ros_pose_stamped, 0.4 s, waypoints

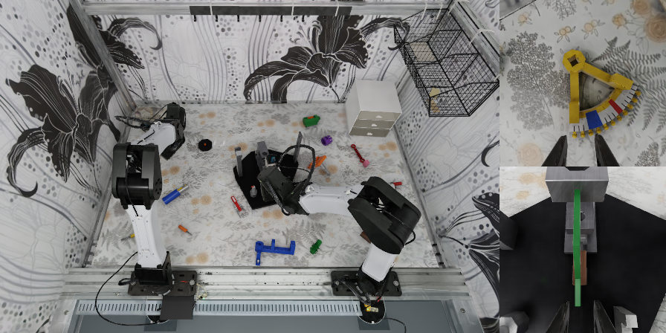R 323 -31 49, 67 16 -72, 23 -97 0, 24. L 461 365 52, 28 43 -86, 85 -53 1, 24. Camera -125 39 903, 52 1 -86, 0 -100 -1
right_pose: {position: {x: 0.3234, y: -0.0309, z: 0.0486}, orientation: {x: -0.922, y: -0.108, z: -0.370, w: 0.045}}
right_gripper: {position: 0.0244}
left_pose: {position: {x: 0.4605, y: 0.3652, z: 0.0520}, orientation: {x: -0.842, y: -0.471, z: -0.234, w: 0.123}}
left_gripper: {position: 0.0241}

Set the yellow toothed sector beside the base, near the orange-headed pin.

right_pose: {position: {x: 0.3235, y: -0.0310, z: 0.0485}, orientation: {x: -0.922, y: -0.108, z: -0.370, w: 0.046}}
right_gripper: {position: 0.0241}
left_pose: {position: {x: 0.4601, y: 0.3757, z: 0.0528}, orientation: {x: -0.836, y: -0.473, z: -0.238, w: 0.142}}
left_gripper: {position: 0.0255}
